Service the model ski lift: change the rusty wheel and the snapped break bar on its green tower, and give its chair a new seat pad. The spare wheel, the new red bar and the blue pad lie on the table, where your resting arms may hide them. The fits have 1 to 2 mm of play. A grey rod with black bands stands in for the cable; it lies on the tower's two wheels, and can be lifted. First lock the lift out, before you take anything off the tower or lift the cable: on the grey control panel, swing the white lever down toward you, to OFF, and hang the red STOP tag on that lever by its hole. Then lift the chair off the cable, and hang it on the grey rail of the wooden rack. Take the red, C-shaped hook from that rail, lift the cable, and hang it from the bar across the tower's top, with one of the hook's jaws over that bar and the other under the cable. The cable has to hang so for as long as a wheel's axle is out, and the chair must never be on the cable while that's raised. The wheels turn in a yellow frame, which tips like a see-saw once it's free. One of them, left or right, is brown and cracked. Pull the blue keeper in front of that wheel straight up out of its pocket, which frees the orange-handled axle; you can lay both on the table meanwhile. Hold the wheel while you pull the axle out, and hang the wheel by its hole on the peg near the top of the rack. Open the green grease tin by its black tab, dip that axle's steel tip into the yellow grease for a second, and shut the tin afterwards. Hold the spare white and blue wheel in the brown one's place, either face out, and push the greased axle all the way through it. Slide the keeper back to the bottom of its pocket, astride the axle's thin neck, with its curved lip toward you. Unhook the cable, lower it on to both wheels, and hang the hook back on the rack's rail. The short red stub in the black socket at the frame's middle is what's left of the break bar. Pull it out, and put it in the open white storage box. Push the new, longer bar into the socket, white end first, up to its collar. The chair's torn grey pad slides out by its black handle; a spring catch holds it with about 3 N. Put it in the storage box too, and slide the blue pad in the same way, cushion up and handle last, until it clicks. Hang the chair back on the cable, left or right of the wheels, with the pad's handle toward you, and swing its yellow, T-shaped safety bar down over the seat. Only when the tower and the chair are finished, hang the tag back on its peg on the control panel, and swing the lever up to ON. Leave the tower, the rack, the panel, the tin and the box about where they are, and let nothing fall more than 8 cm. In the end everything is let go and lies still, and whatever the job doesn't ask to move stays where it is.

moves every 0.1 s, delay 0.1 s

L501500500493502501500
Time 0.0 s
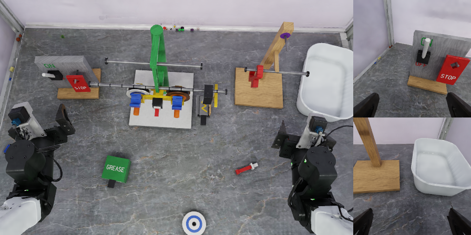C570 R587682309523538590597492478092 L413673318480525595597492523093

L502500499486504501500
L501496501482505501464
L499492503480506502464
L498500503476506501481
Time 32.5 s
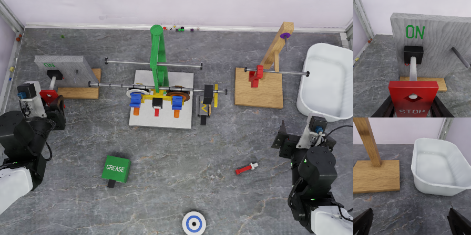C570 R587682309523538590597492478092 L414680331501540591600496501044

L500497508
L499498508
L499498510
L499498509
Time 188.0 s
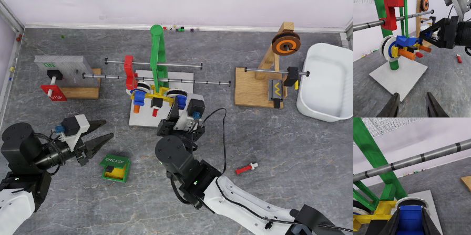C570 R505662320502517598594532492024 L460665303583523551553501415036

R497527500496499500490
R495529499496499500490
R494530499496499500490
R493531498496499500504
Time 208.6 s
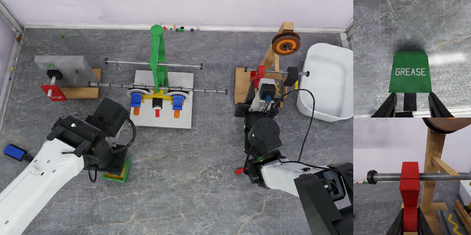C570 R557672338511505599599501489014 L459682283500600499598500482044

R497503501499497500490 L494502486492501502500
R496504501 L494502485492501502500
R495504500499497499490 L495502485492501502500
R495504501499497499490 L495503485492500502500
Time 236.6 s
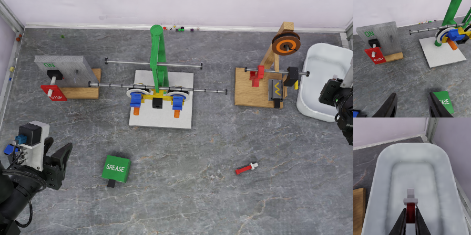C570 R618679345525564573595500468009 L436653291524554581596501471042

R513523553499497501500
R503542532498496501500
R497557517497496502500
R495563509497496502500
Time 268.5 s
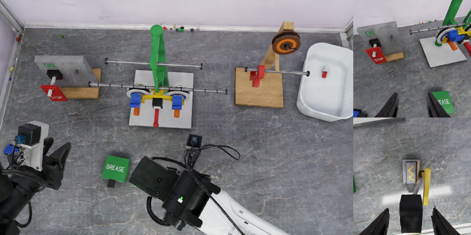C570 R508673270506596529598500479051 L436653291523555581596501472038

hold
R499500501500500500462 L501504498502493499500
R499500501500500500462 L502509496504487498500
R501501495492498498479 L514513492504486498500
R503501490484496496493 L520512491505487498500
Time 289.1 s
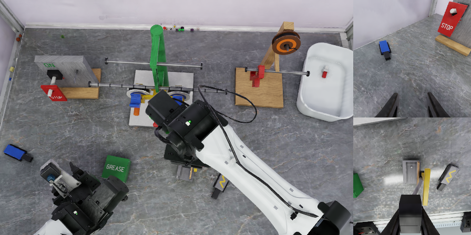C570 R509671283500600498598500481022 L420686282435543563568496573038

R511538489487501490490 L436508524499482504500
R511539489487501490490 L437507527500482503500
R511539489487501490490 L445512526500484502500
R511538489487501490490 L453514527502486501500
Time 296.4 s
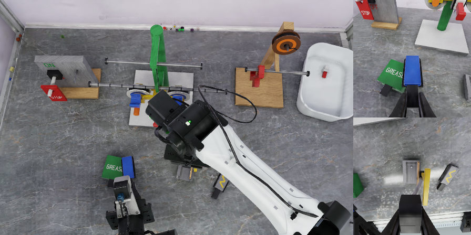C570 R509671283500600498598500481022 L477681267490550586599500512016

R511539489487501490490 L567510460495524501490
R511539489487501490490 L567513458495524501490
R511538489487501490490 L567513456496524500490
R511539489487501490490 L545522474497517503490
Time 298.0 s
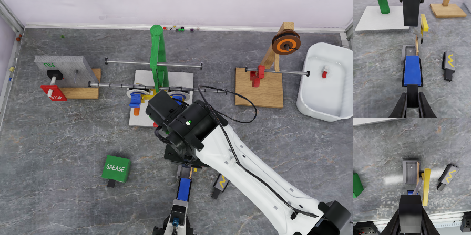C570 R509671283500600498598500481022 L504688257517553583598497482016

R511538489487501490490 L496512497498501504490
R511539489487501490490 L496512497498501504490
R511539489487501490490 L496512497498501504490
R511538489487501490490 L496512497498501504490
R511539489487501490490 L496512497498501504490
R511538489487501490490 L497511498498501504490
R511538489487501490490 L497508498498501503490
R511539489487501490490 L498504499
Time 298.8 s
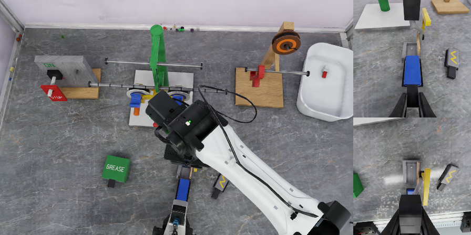C570 R509671283500600498598500481022 L504691257516554582598499481016

R511539489487501490490 L499503499
R511539489487501490490 L499502499
R511539489487501490490
R511539489487501490490
R511539489487501490490
R511538489487501490490
R511539489487501490490
R511538489487501490490 L499504502
R511539489487501490490 L498507504
R511539489487501490490 L498506503
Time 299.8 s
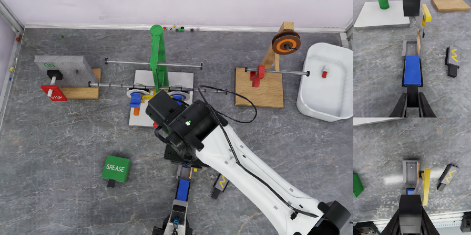C570 R509671283500600498598500481022 L503692257516555582598500481016

R511538489487501490490 L500503503
R511539489487501490490 L503500502
R511538489487501490490 L503499502
R511538489487501490490 L502499502
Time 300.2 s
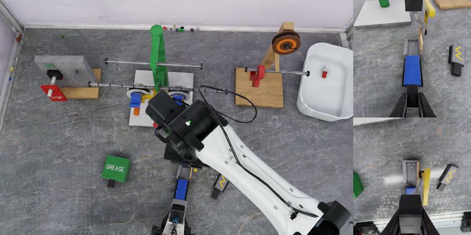C570 R509671283500600498598500481022 L503693257516555582598501481016

R511539489487501490490 L502499502
R511539489487501490490 L502499502
R511539489487501490490 L502499502
R511539489487501490490 L501499502
R511538489487501490490 L502499502
R511539489487501490490 L501500502
R511538489487501490490 L501500501
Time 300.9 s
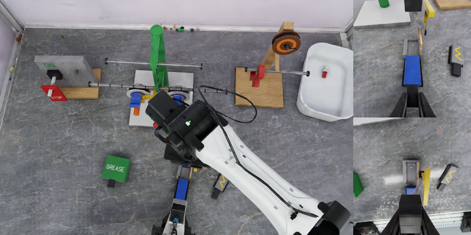C570 R509671283500600498598500481022 L503693257516555582598501481016

R511539489487501490490
R511539489487501490490
R511538489487501490490
R511539489487501490490 L501501502
R511538489487501490490 L502502503
R511538489487501490490 L502504504
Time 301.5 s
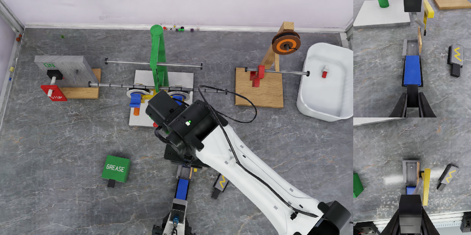C570 R509671283500600498598500481022 L503693257516555582598500481016

R511539489487501490490 L502505503
R511538489487501490490 L501505502
R511538489487501490490 L501505501
R511539489487501490490 L501504501
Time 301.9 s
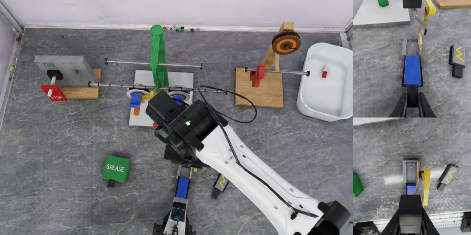C570 R509671283500600498598500481022 L503695258516555582598501481016

R511539489487501490490 L501502501
R511538489487501490490 L500502501
R511538489487501490490 L499502501
R511539489487501490490 L499502500
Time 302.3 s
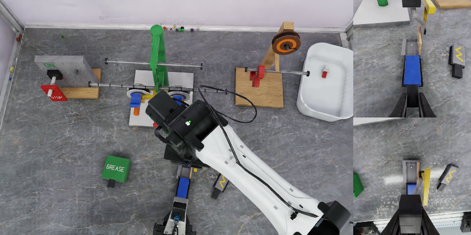C570 R509671283500600498598500481022 L504695258516555582598500481016

R511539489487501490490
R511539489487502490490
R511538489487501490490 L499502500
R511539489487501490490
R511538489487502490490
R511539489487502490490
R511538489487501490490
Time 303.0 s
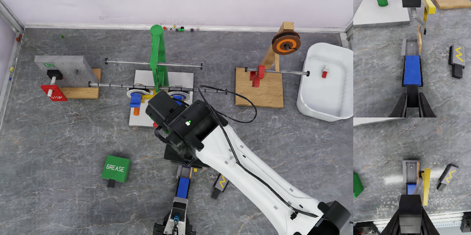C570 R509671283500600498598500481022 L504695258516555582598500481016

R511539489487501490490
R511538489487502490490
R511538489487502490490
R511538489487502490490 L499502503
R511539489487501490490 L499502505
R511538489487502490490 L499503507
R511539489487502490490 L500503507
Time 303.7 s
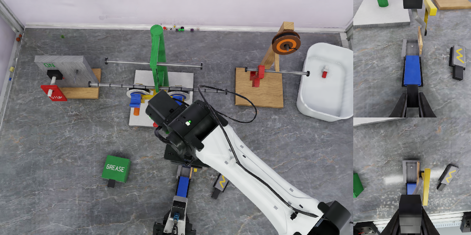C570 R509671283500600498598500481022 L504695260516554582598499482016

R511539489487501490490 L501503507
R511539489487501490490 L501503507
R511538489487501490490 L500502506
R511538489487502490490 L500502506
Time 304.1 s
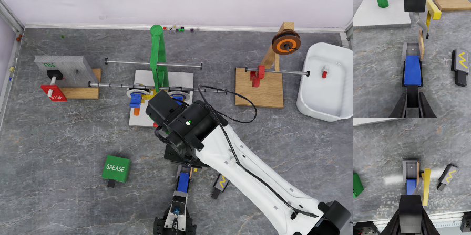C570 R509671283500600498598500481022 L504695262516554582598499482016

R511539489487501490490 L500502506
R511539489487501490490 L500502506
R511538489487501490490 L500502507
R511539489487502490490 L500502508
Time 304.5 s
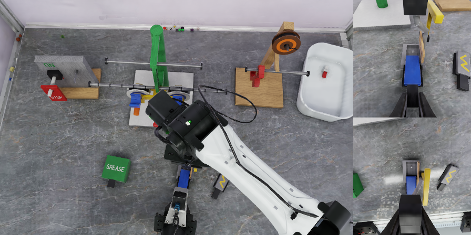C570 R509671283500600498598500481022 L504696265516555582598499481016

R511538489487502490490 L500502507
R511539489487501490490 L500502507
R511539489487501490490 L499502507
R511539489487501490490 L499502507
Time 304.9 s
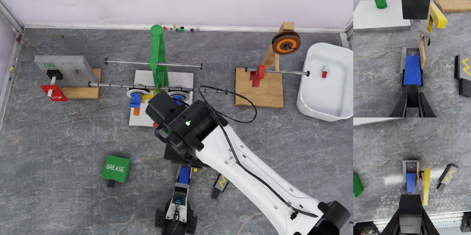C570 R509671283500600498598500481022 L505696267516555582598499481016

R511539489487501490490 L499501508
R511538489487501490490 L499501508
R511539489487501490490 L499501508501500502490
R511539489487501490490 L499500510
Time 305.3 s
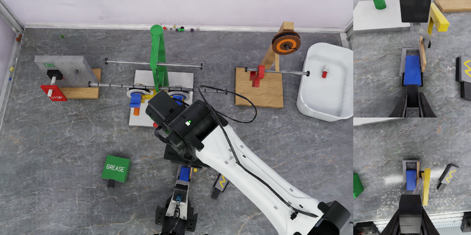C570 R509671283500600498598500480022 L505696268517555582598499480016

R511538489487501490490 L499500511501499500490
R511538489487501490490 L499499512501498500490
R511539489487501490490 L499498512
R511538490488501490490 L498497511502498500490
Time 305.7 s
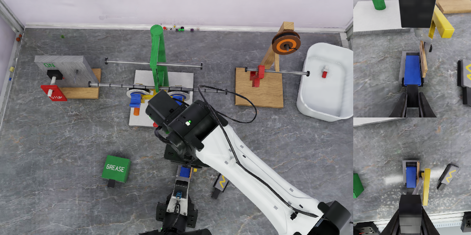C570 R509671283500600498598500480022 L506697271517555582598498481016

R511539491488501490490 L498497511503498501490
R511539492489501490490 L498497511503498501490
R511538493489501490490 L498497511503498501490
R511538494490501490490 L498497511502498502490
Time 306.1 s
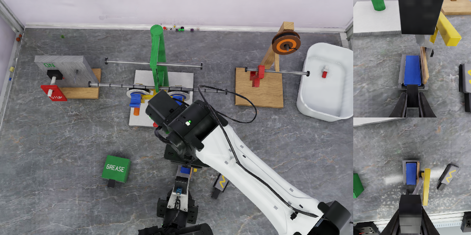C570 R509671283500600498598500480022 L506697273517554582598497481016

R511538495490501490490 L498497511502498502490
R511538496491501490490 L499497513
R511538497491501490490 L500498515
R511538497491501491490 L500498514
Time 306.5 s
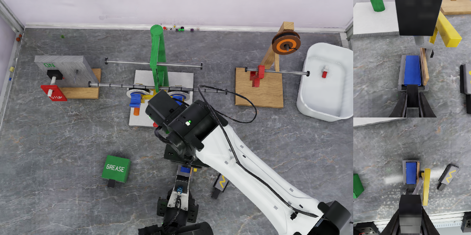C570 R509671284500600499598500480022 L506697274517554582598499481016

R511538495490501491490 L499498512
R511538494489501491490 L499497510
R511538493489501491490 L499497509
R511538493489501491490 L499497509
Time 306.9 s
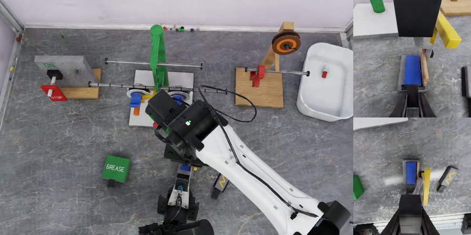C570 R509671284500600500598500480022 L506697275517554583598499481016

R510538493489501491490 L499497509
R511538493489501491490 L499497509
R511538493489501491490 L499498509
R504520496495501495490 L499496503501499499490
R497502499501500499490 L500494497501499497490
R495495500503500501490 L500492495501499497490
R494489504506501503490 L500489493502500497490
R492482505507501505490 L500490494502500498521
R492476506508502506490 L501489495501500498521
R494476506507502506490 L495490486501498499517
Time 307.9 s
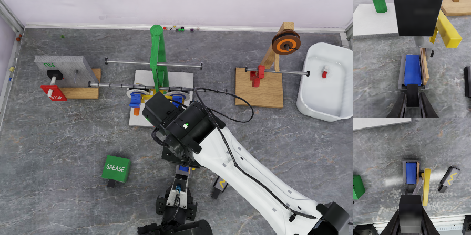C570 R508670284500600503598501482022 L504698274515554583598500482036

R495480504505502506490 L490490477501496499500
R497486502503502504490 L494486465502500499500
R497490501502502503490 L499482461503502499500
R499492505502501500490 L489475476503504500500
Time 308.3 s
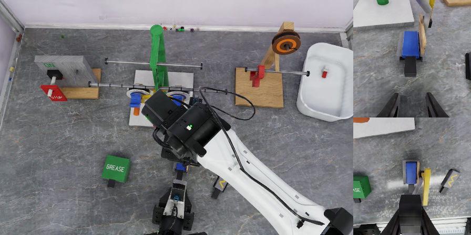C570 R507667285498600507598504481022 L502699267515556581598502480036

R499492509503499497490 L477471493502504501500
R509483523513497498490 L460463513502503501500
R519480534521495498490 L455460523501504500500
R529483539527493497490 L451462525500505501500
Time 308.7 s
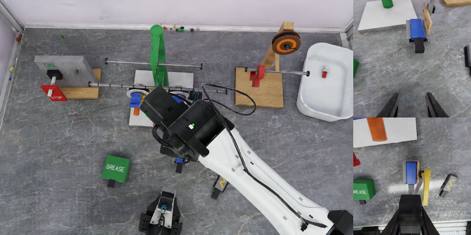C570 R508664290499599516599503484022 L491691266516557581597504478036

R533475544533492499490 L451466522499508503500
R536476539530493499490 L455468519498510504500
R536482532526494498490 L458468518498512504500
R520489534515496498490 L462461520499512501500
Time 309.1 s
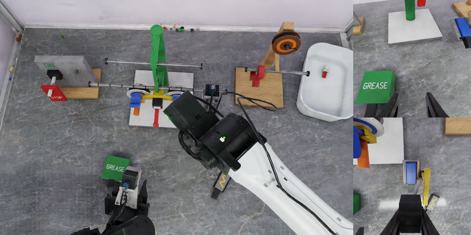C570 R522660296502592539600501492022 L472681276517558580597502478036

R506492539507497499490 L464455520501513499500
R494489542505499502490 L466456518502514499500
R491490539504500503490 L470454516503515499500
R495496524 L472453514503515499500
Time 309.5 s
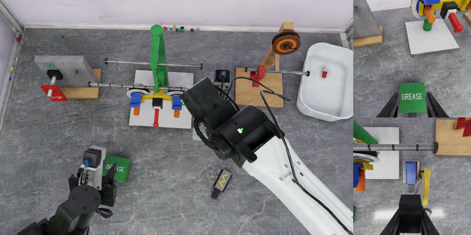C570 R524657307503589545600500493022 L455671284518559579597501477036

R496498514 L472452512504514499500
R499506506499499500490 L471454510504512499500
R501512502497500499490 L471457509505509499500
R501512502 L481462502506508499500
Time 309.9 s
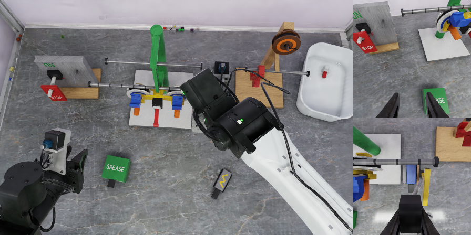C570 R524656308503589546600500494022 L439661290518559579598500478036

R500511502 L490465496508508500500
R500511503 L502473495507508500500
R500511503 L506477497507507500500
R500510503 L507475503508506500500
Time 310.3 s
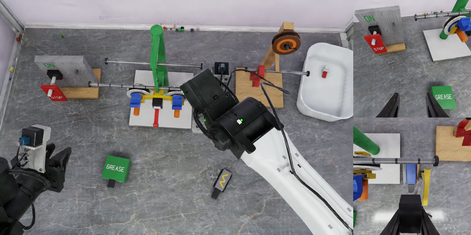C570 R524657308503589546600500494022 L435660289520561577597499475036

R500510503 L506474509509504500500
R500510503 L504474509510503500500
R500510503 L504472508510503500500
R500510503 L504472508511503500500
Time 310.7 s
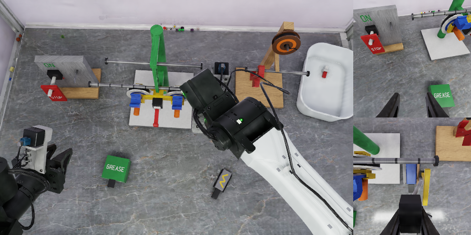C570 R524657308503589546600500494022 L435659289522561576596499474036

R500510503 L504472508511503500500
R500509503 L504472508511502501500
R499506503 L504472507510502501500
R498502502 L503472507510502501500
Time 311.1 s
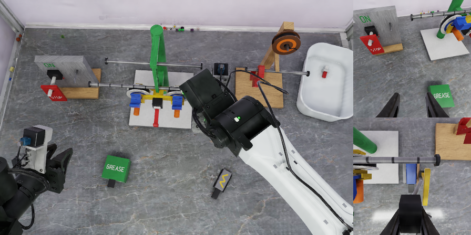C570 R525659309504590544600498493022 L435659289522560577596498473036

R498499501 L503473507510502501500
R498499501 L503473507510502501500
R498499501 L503472507510502500500
R498499501 L503472507510502500500
R498499501 L503472507510502500500
R498498501 L503472507510502501500
R498498502 L504472507510502500500
R498498502 L503476506509502500500
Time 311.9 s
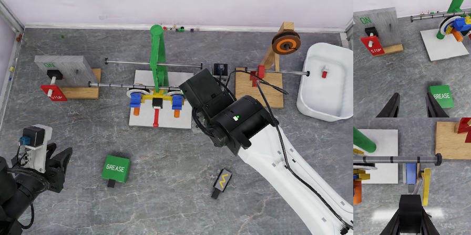C570 R524660309504590543600499493022 L435657290522559578596499473036

R498498502 L503481505508502500500
R499498502 L503482504507502500500
R499498502 L503483504507501500500
R499498502 L503483504507501501500
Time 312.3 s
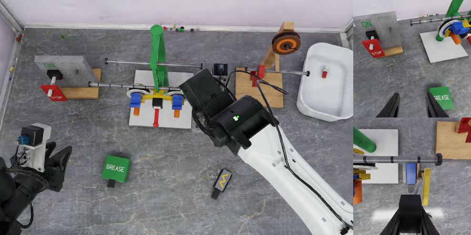C570 R524660309504590543600499493022 L436657290523559578596499473036

R499498502 L502483504507501501500
R499498502 L502484504506501501500
R499498501 L502484504506501501500
R499498501 L502484504506501501500
L502484504507501501500
L502484504507501501500
R498494508501499501490 L502484504507501501500
R498489515 L502485504506501500500
R498488522 L502485504506501500500
R500489523 L502486503505501500500
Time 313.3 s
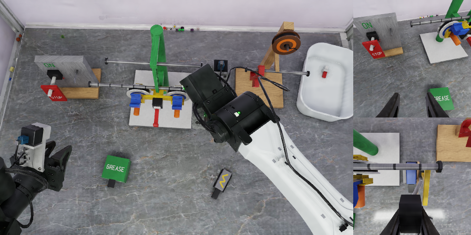C570 R524658313502589545600501493022 L436657290523558578596499473036

R503495515497498499490 L502487503505501500500
R504500508493498498490 L502487503505501500500
R502504506490498498490 L502487503505501500500
R500507507487499499490 L502487503505501500500
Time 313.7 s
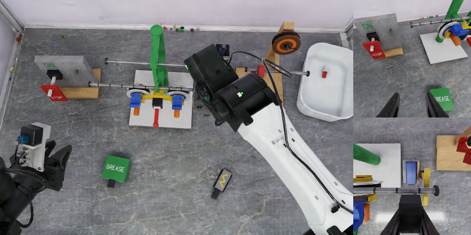C570 R524657320502590543600501493022 L436656290523558579596499473036

R499508506488499499490 L502487503505501500500
R500509503490499499490 L502488502504501500500
R502506496492499499490 L502490501503501500500
R502503496495499499490 L502493501
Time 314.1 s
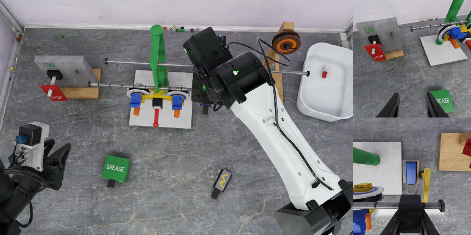C570 R524658323501594535600501494022 L436654291523556580596500473036

R504505495496500499490 L502495500
R505507493496500498490 L502496500
R504507493496500498490 L502496500
R504507493496500498490 L502496500
R504507493496500498490 L502496500
R504507493496500498490 L502496500
R504507493496500498490 L502496500
R504507493496500498490 L501497500
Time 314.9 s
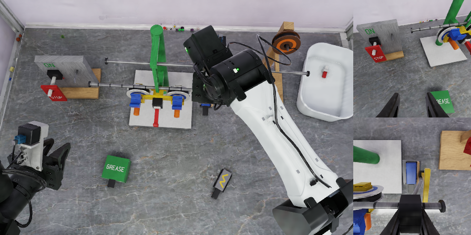C570 R524658323501594535600502494022 L436654291523555580596500472036

R503506495496500498490
R504507495496500498490
R504507495496500498490
R503506495496500498525
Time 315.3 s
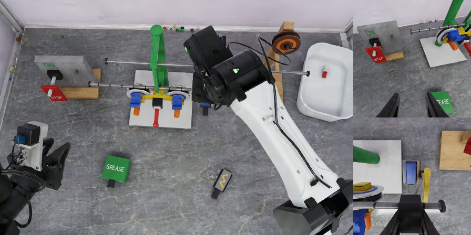C570 R524658323501594535600502494022 L436653291523555580596500472036

R504506495496500498525
R504507495496500498518
R504506496497500498500
R503506496497500498500
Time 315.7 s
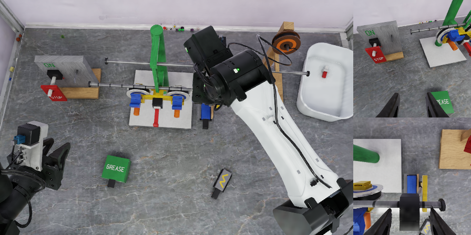C570 R524659322501594534600502494045 L436653291523555580596500472036

R503506496497500498500
R498497490502502501500
R492487484508503504500
R492490477510503504500
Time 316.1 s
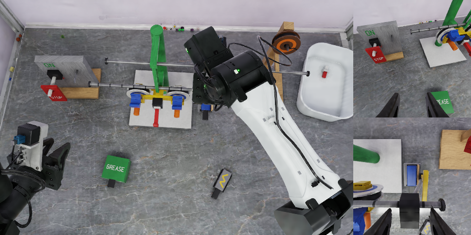C570 R525660320501594533600501493045 L436653291523555580596500472036

R489488478513502504500
R489478489522502506500
R492472499530503507500
R498473506535503506462
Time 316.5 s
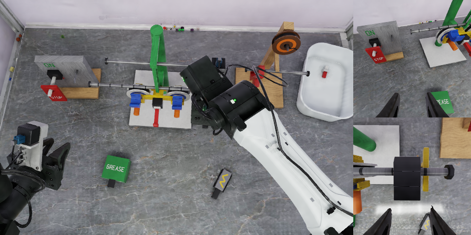C570 R524662311502592539600501494045 L436653291523555580596500472036

R500472510539503505462
R500473513540503505480
R499473514540503505500
R499472515539503505500
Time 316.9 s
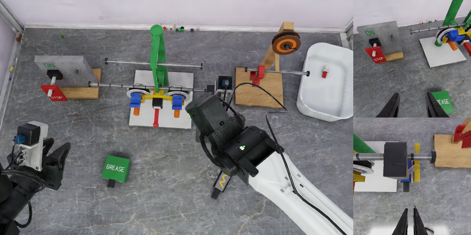C570 R527664308503576565600501494005 L436653291523555580596500472036

R499470513539503506500
R500468512538504506500
R500467510537504507500
R499466509535503507500
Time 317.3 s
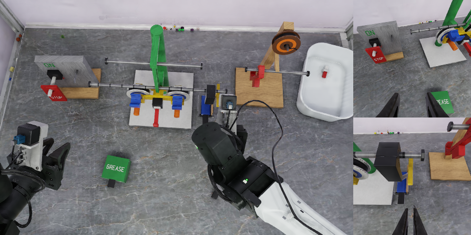C570 R529667308504555583600500494005 L436653291523555580596500472036

R500466507533503508500
R499473507530503506500
R499480506527503505500
R498485504524502504500
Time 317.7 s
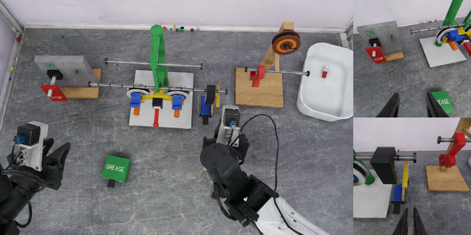C570 R532667308505535593600501494005 L436653291523555580596500472036

R499492502520501503500
R500493508516500503500
R501491514513499503500
R497482525512500505500
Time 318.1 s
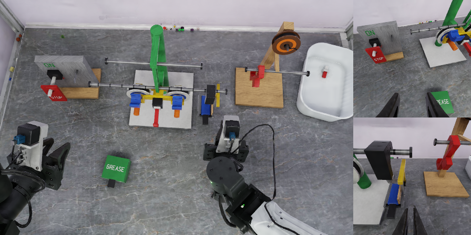C570 R533671309506524597600498494005 L436653291523555580596500472036

R495476531510500506500
R492475532509499506500
R490474530508499506500
R491480520507499505500
